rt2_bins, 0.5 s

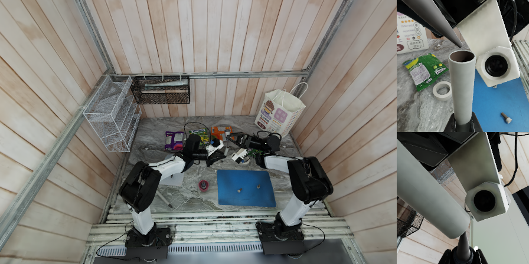R 358 -88 301, 20 96 19, -76 2 65, 24. L 320 -68 192, 7 -96 -26, -100 -9 4, 13. Camera -117 61 905, 64 -1 -76, -3 -100 -2

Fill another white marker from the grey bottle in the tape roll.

0 128 128 128 128 128 128 255 128 128 127 128 128 128 255
